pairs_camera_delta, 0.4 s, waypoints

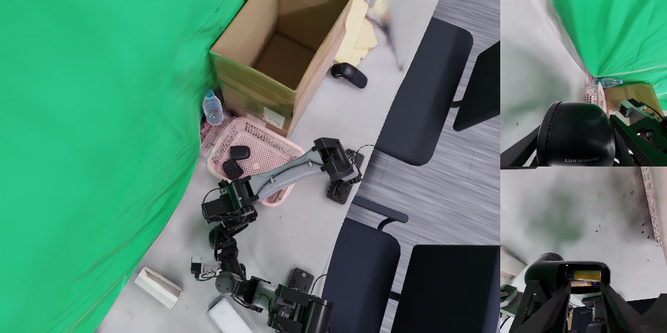R -41 176 1079, -7 46 89, 89 -37 26, 44. L -103 220 1095, -40 -76 50, 10 -58 -81, 76. Camera 1200, 0 -27 -96

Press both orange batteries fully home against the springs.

R: position x=-16 y=+12 z=-11 rotation rx=+1.8 ry=+3.3 rz=-2.6 grip=-1 | L: position x=+15 y=-16 z=-9 rotation rx=+2.9 ry=+0.9 rz=+4.9 grip=-41
